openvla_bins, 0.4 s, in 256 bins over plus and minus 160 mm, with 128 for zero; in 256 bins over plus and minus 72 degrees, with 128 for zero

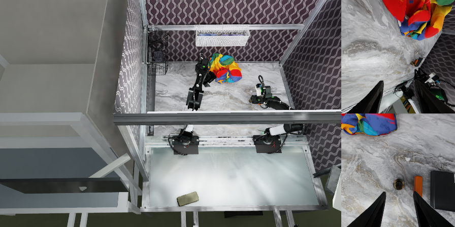R 660 -120 1759, -9 -15 98, 99 -13 7, 56. L 320 -236 1717, 59 30 75, 73 -61 -32, 62. Camera 1592, 0 -46 -89

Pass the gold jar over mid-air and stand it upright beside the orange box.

131 116 85 128 128 128 153 127 128 128 128 128 128 170
